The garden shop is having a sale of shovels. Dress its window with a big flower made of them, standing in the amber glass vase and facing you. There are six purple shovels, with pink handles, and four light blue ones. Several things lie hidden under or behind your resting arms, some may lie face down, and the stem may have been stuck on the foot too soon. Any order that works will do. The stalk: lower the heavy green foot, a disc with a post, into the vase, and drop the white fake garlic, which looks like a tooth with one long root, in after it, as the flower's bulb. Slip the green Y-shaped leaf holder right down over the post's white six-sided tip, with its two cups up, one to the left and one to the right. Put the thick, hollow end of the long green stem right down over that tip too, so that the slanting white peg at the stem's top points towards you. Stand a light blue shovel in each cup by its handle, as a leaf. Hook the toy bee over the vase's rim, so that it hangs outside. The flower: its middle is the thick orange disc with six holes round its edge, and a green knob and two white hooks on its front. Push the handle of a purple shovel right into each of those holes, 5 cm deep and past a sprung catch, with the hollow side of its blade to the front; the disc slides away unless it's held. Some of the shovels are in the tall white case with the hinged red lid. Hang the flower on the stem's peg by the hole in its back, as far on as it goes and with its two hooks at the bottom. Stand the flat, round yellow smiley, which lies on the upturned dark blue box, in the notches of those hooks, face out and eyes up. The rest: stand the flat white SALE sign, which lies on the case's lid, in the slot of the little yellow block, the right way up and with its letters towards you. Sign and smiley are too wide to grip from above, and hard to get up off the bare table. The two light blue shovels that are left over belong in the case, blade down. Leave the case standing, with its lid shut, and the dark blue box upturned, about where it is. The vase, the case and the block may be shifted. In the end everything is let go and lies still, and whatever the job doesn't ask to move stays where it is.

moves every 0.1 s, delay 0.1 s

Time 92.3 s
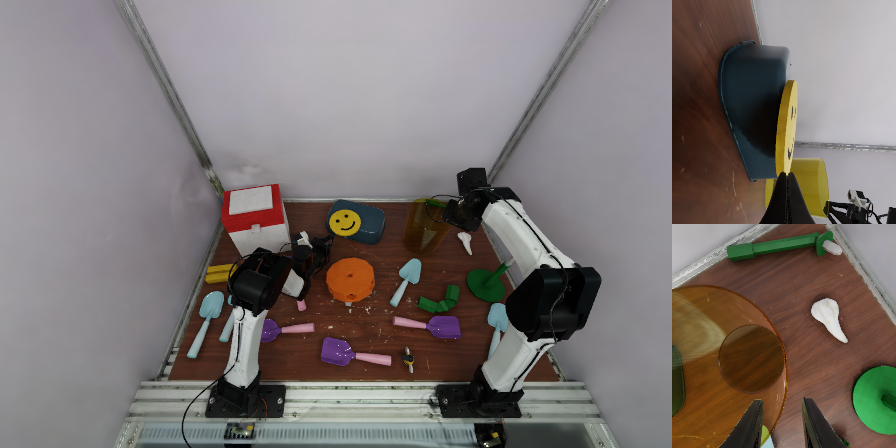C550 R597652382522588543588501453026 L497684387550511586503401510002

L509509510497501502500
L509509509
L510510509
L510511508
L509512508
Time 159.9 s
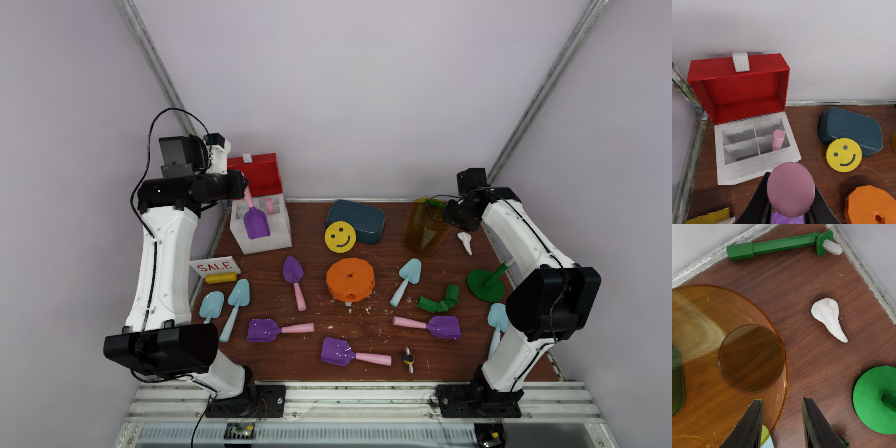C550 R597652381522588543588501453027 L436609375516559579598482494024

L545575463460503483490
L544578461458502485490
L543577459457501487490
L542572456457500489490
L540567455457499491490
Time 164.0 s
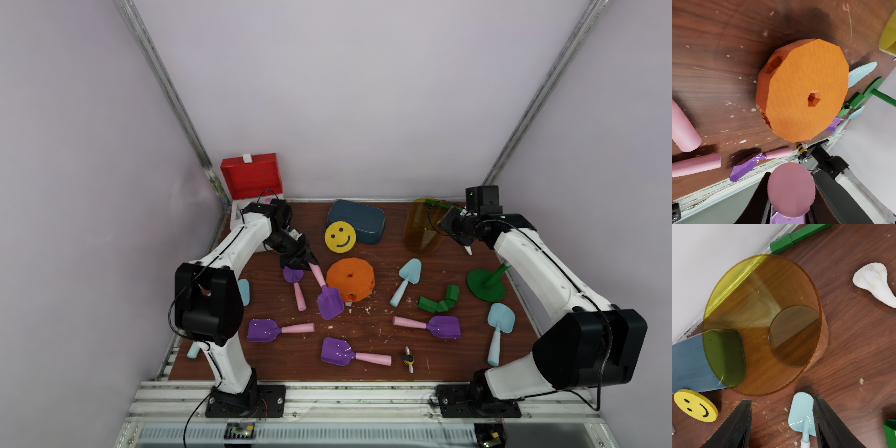C550 R585647371496578562580540455042 L483663343564576490574443537024

R447463495523493537500 L537419533526497463490
R446461494523491537500 L540415536526500463490
R445460492521488537500 L546413536525506463490
R444458489520485537500 L550409536526510464490
R444455486519483536500 L548417531524513468490
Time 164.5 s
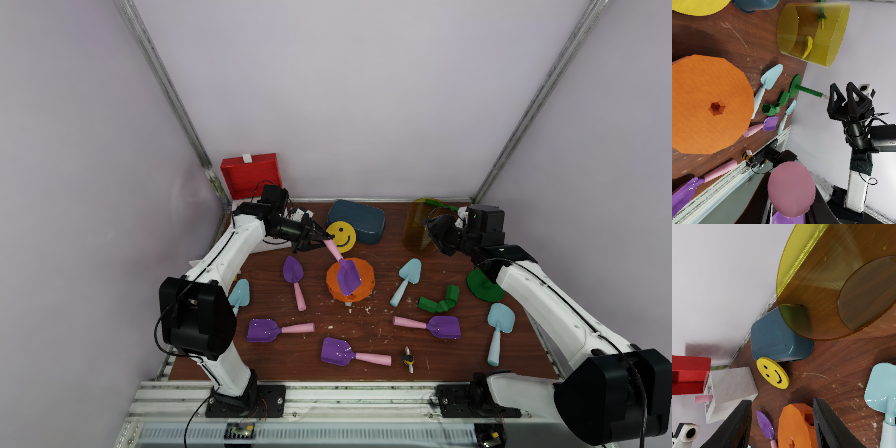C550 R568641366463555575557577471042 L497641353588546506544414525024

R444453483518481536500 L542433525520514473490
R444452478517478535500 L525454515514510482490
R446451474516475534500 L513465508512506488490
R447452469515473532500 L505471503511503492490
R448453466514471530500 L502473503511502494490
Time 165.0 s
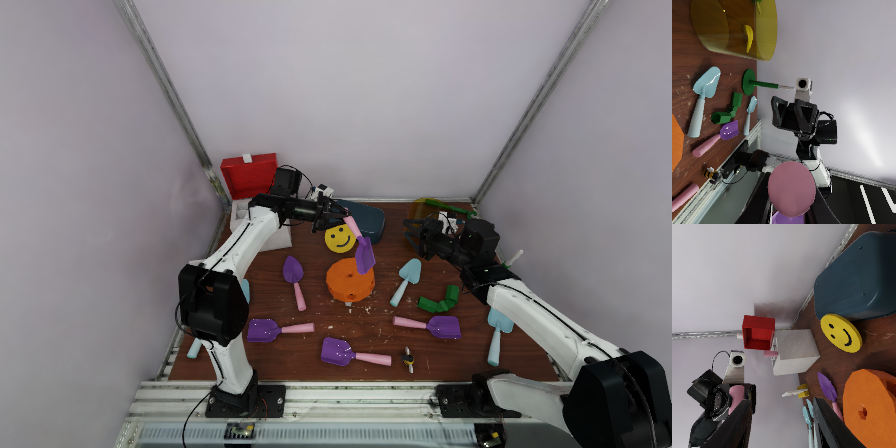C550 R551634360434527570527596489042 L510628361597525500525404512024

R449459463512469527500 L502475502511501495490
R451467461509467525500 L502476502511501495490
R460473463508470520500 L501479502510501496490
R469477465507474516500 L501482501509501497490
R483480474507483510500 L500486500507501498490
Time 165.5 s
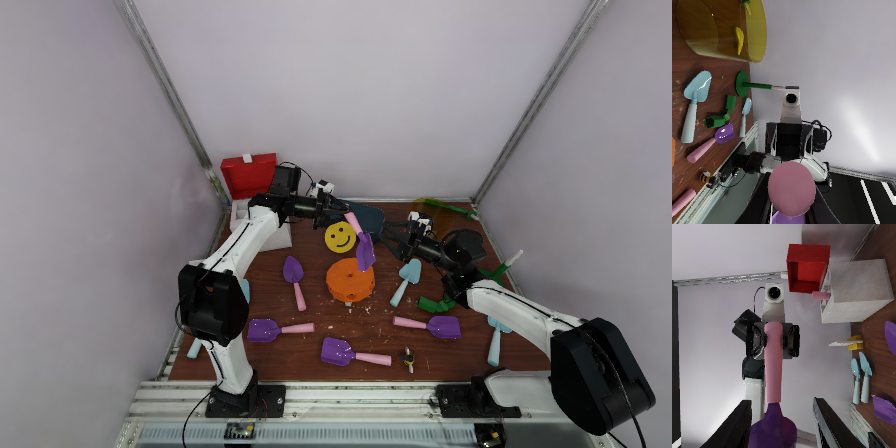C550 R533625350410496544496600500042 L510625362598522500522403508024

R492485481506489506500 L500492499504500499490
R497491488505494504500 L499497498
R498496492503496502500 L499498498
R498499495502498501500 L499499498
R498501495 L499501498
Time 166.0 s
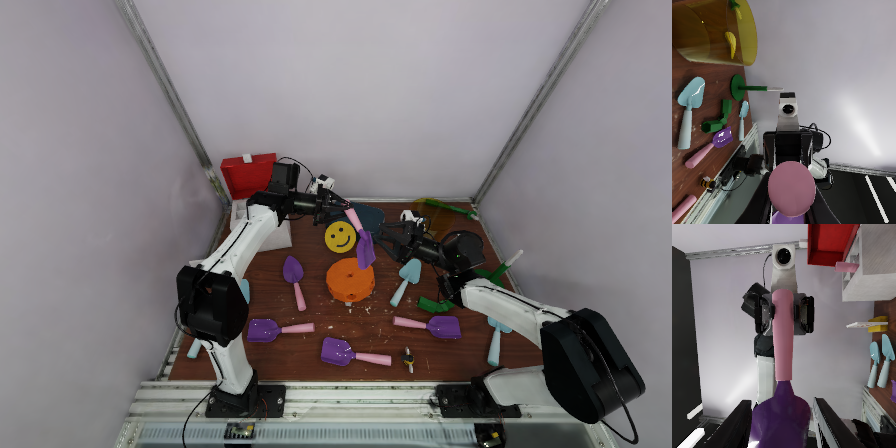C550 R529619344406486530486599504042 L511621362598519500519402502024

R499502496 L500503499
R499502498 L500504500
L500505500
L500504500
L500503500
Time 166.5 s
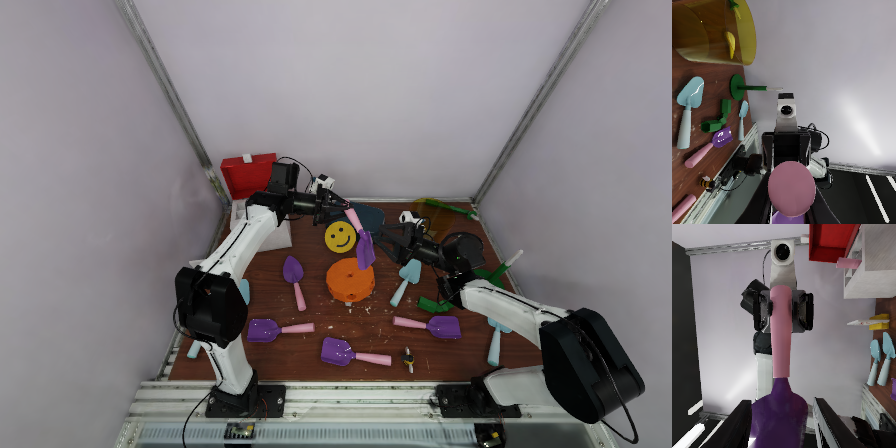C550 R529620343405485529486599505042 L510621362598519500519402502024

hold
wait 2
R491499503
R482497507500499501500
R477494510
R478489513
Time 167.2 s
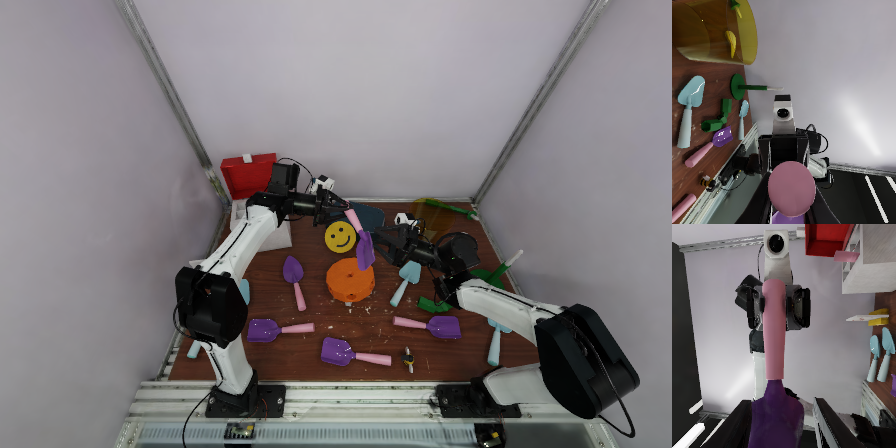C550 R525622343405486527486599503042 L510621361598520500520402503024

R483485513503503502500
R487485512504503501500
R491489511503503501500
R493491510502503500500
R493492509502503500500
